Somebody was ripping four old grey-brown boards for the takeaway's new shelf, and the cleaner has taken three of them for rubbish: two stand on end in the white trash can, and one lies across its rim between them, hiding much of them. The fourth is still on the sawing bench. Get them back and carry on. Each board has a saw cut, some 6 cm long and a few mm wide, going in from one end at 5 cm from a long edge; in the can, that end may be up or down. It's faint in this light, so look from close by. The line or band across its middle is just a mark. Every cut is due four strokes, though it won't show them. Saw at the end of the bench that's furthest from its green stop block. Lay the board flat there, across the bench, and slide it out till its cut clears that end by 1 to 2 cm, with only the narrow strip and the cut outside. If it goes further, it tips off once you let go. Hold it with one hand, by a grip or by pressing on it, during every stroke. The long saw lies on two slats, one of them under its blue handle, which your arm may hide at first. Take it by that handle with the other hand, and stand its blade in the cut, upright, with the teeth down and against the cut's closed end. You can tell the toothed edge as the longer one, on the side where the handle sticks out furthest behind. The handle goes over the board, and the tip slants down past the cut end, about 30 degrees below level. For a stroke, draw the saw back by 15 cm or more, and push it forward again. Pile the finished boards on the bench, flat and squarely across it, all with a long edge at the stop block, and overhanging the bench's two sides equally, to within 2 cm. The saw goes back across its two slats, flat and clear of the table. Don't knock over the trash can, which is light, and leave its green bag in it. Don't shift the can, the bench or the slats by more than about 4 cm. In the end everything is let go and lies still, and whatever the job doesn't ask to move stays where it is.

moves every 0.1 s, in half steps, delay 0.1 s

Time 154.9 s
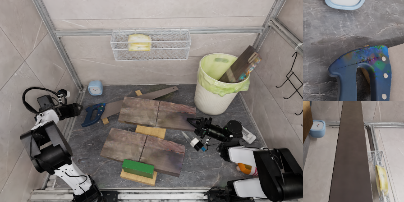C550 R538668354410495543504400496019 L391688387521565573595470499053

R511544515489512497490 L529594463465502475500
R509532510490512498490 L528586459466502474500
R509536510487512498490 L528586456466502474500
R509540510485512498490 L528586456465502475500
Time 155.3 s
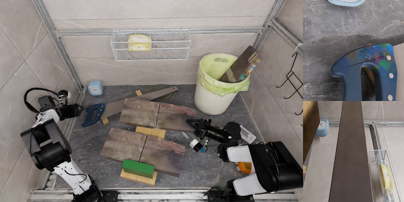C550 R538669354410494543504400493019 L391689388521565572595470499053

R508544512483512496490 L529588458465502475500
R509542513483512496490 L531582456466502474500
R506532513487510498490 L528566459470502478500
R505522509490506498490 L526542463477500483500
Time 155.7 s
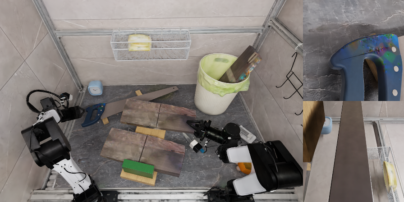C550 R539672355411496546503400496019 L392695387524569568594466501053

R501510504494502500490 L524526470482502486500
L520518477487500488500
R499498496 L515514481489500491500
R497496494 L511510488495500494500
